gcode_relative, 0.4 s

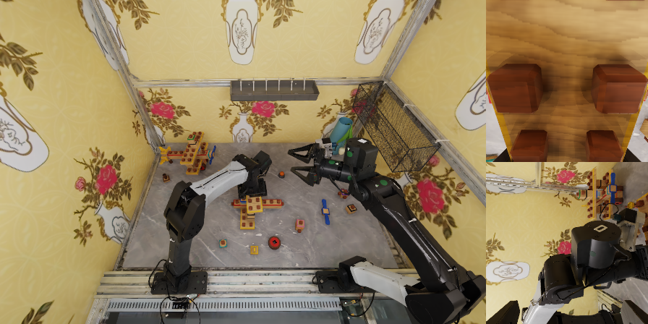R 277 -98 388, 49 84 -24, -4 -25 -97, 79. L 307 23 130, 13 -12 -98, 3 -99 13, 63. Camera -141 58 882, 65 1 -76, 0 -100 -2

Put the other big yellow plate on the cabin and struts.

T2 G91 G1 X-1.3 Y2.9 Z-11.5 A0.8 B1.1 C-1.1 S21.7
